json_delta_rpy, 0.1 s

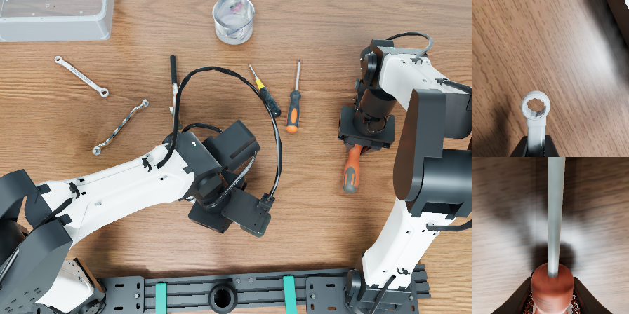R 294 -269 20, -20 4 -98, -21 -98 0, 26. L 145 -11 62, -18 -25 -95, -90 43 5, 10. Camera -19 -32 841, 34 1 -94, -1 -100 -2

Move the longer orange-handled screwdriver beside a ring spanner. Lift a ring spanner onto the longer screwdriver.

{"right": {"grip": 0.00}, "left": {"position": {"x": 1.8, "y": 6.2, "z": 6.2}, "rotation": {"roll": -0.6, "pitch": 2.0, "yaw": 3.9}, "grip": 0.00}}
